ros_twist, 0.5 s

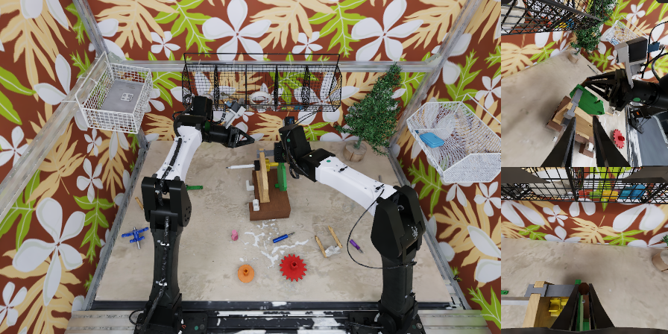R 520 -39 219, 84 9 -53, 9 -100 -3, 13. L 510 83 259, 17 -90 -40, -78 -37 51, 20. Camera -125 85 874, 64 -1 -77, -1 -100 0

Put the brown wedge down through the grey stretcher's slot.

right_twist: {linear: {x: 0.002, y: 0.001, z: 0.001}, angular: {x: 0.01, y: -0.01, z: 0.00}}
right_gripper: {position: 0.034}
left_twist: {linear: {x: 0.000, y: 0.000, z: 0.000}, angular: {x: 0.00, y: 0.00, z: 0.00}}
left_gripper: {position: 0.018}
